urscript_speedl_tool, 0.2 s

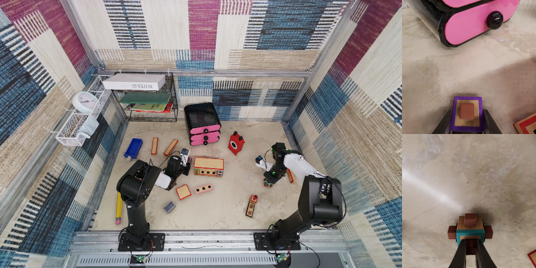R 373 865 379, 0 100 -1, 80 1 60, 13. L -73 898 512, 38 52 77, 90 -1 -44, 31. Camera 911, 1 78 63, 100 -1 0

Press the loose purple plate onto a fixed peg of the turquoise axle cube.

speedl(in_tool([0.033, -0.009, -0.121, 0.03, 0.14, -0.03]), a=5) # right
rq_move(255) # right
speedl(in_tool([0.108, -0.086, -0.042, 0.00, -0.05, 0.00]), a=5) # left
rq_move(255) # left
